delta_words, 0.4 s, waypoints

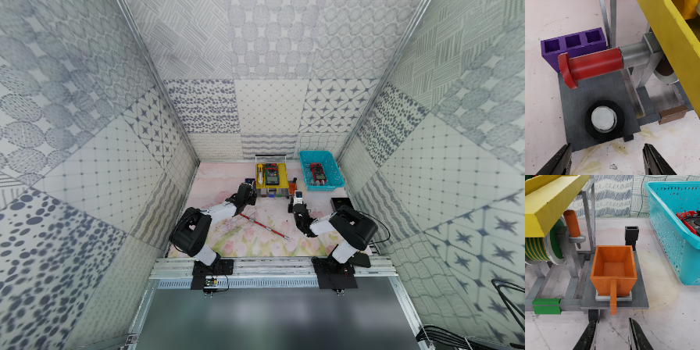R 197 803 464, -2 31 95, 100 0 2, 25. L -79 799 493, 18 67 72, 96 2 -27, 60. Camera 887, 0 77 63, 100 0 0

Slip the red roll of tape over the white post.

R tipaway 0 open 1 L left 137 up 8 near 74 ccw 7 open 7
